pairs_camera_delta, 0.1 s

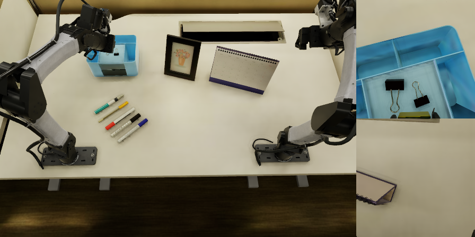R 436 -244 865, -1 -4 100, 100 -4 1, 92. L -265 -287 1025, 15 -19 97, 97 20 -11, 27. Camera 972, 1 -42 -91

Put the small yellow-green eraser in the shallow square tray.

R: position x=+0 y=+0 z=+0 rotation rx=+0.1 ry=+0.0 rz=-0.1 | L: position x=-9 y=+24 z=+43 rotation rx=-2.9 ry=-3.8 rz=-1.5 grip=-4
